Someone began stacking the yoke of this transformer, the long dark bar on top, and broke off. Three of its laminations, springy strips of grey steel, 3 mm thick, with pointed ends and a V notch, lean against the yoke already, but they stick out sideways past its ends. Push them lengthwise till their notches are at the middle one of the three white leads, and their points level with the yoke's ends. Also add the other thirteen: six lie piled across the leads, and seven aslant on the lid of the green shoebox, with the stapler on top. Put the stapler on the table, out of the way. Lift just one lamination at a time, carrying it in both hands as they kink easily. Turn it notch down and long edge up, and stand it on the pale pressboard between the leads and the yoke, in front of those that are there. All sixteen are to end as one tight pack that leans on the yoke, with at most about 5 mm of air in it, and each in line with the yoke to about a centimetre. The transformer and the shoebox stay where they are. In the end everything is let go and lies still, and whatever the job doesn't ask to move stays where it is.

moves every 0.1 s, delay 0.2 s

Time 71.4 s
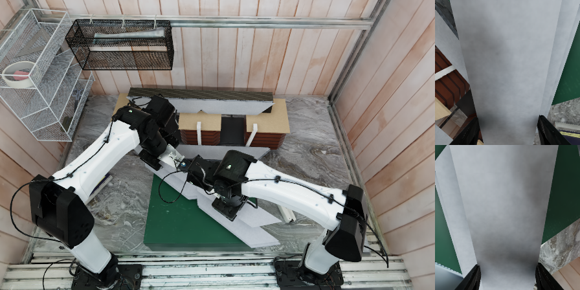C556 R515683327513595529552468579059 L460681361510596527446528421059

R503477583533480483490 L499472559533484482490
R499476588535480484490 L497470561535483483490
R497473589537480486490 L496466560537483484490
R495472590538481486490 L495463559538483485490
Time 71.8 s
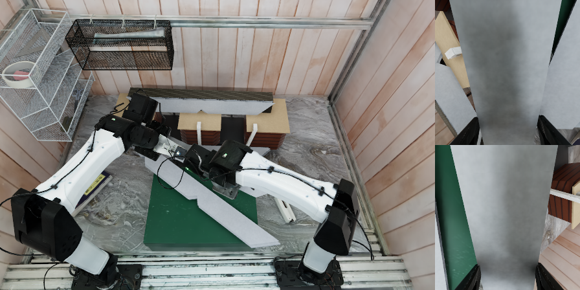C556 R516678351519580557533440573059 L457678377518582555465557426059

R494466590540482489490 L495459557539483486490
R492456589542482491490 L494456557540483487490
R492449585544482492490 L494454555541482488490
R492442582545482493490 L493453554542482489490
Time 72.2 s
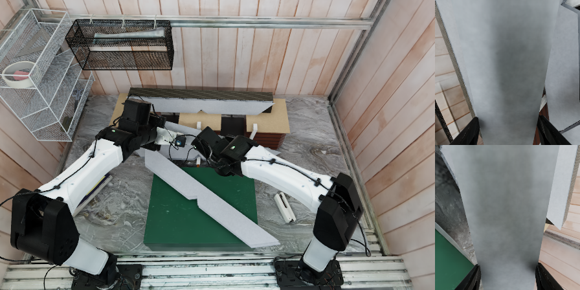C556 R517678378515559580516419556059 L454676391514561578482579441059

R494442578545482493490 L494457553541482490490
R495445575545483494490 L492460551540481491490
R495462571539485496490 L493470545536483493490
R497476566534487497490 L495480539531485495490
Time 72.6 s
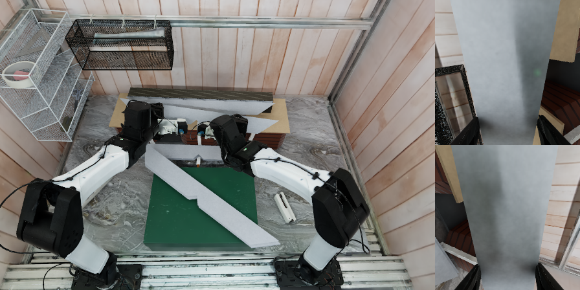C556 R516671397504533594505406533059 L452671404506537593493593464059

R499496548523492498490 L498499530521489497490
R501510532514496499490 L499513524513493498490
R502511518509499499490 L498514516508495499490
R503510512507501499490 L498513512506496499490
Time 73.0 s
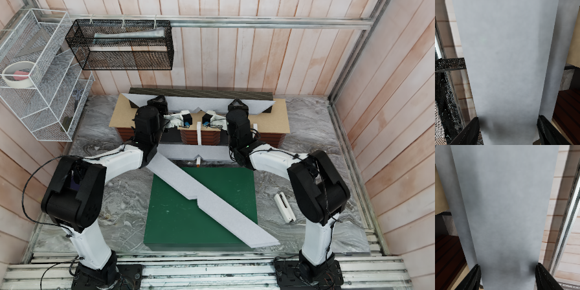C556 R517678415497517599502401517059 L453677415499521598497598479059

R501503508507500498490 L499507509505497500490
R502501507507500498490 L499504508505497500490
R501498506506500498490 L499501507505498500490
R501497506506500498490 L498500507504498500490
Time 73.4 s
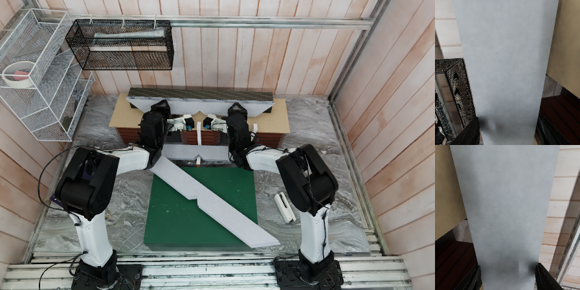C556 R518686417498517598501402517059 L453685417498521598497598479059

R501497505505500498490 L499499506504498500490
R502498505504500498490 L498500506503498501490
R502498504504500498490 L499500505502498501490
R502498503503500498490 L499500504
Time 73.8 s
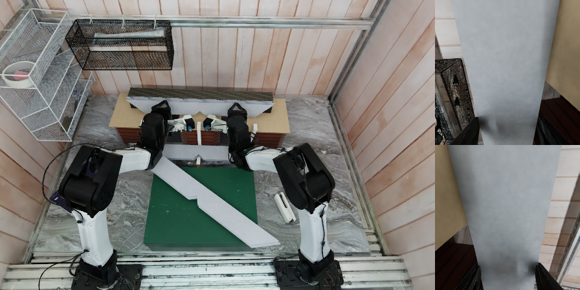C556 R517686418498515599501401515059 L453686418498519598497598481059

R502498503503500498490 L499500504
R502498503503500498490 L499500504
R502498503503500498490 L499500504
R502498502502500498490 L499500504
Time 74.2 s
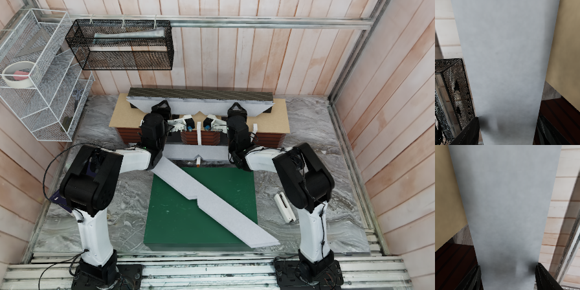C556 R517686419498514599501401514059 L453686418498519598497598481059

R502498501 L498500503
R501498501 L498501501
R501498500
R501498500
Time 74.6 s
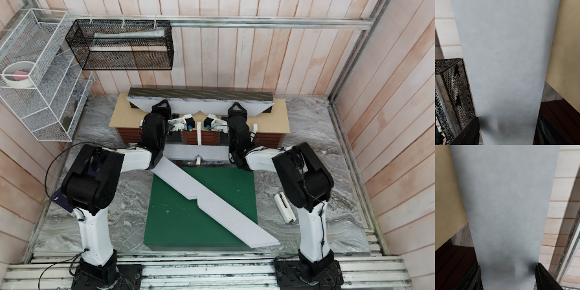C556 R518686419497513599501401513059 L453686419498518598497598482059

R501498500
R501498500
hold
hold
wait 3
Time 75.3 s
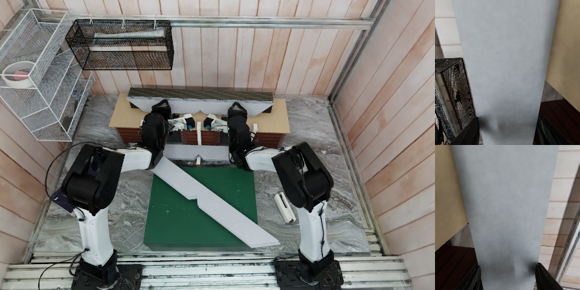C556 R517686419497513599500401513059 L453686419497517598497598482059

hold
hold
R501500500500501499533 L500501500499500501532
R501500500500501499533 L500501500499500501532
